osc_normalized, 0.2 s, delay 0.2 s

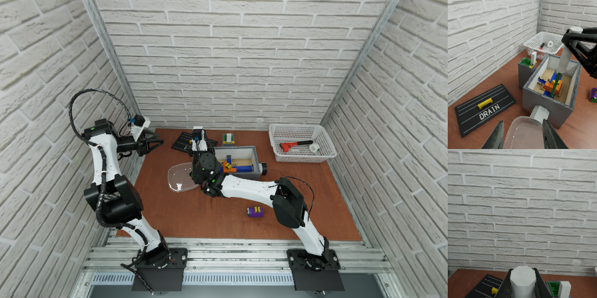R 374 150 361, 98 2 18, 1 -100 5, 20. L 367 330 333, 52 -80 -31, -84 -55 0, 40. Camera -140 71 865, 65 -1 -76, 0 -100 2

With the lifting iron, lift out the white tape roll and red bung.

[0.021, -0.026, -0.052, -0.033, 0.021, -0.015, 0.88, 0.000, 0.000, 0.000, 0.000, 0.000, 0.000, 0.14]
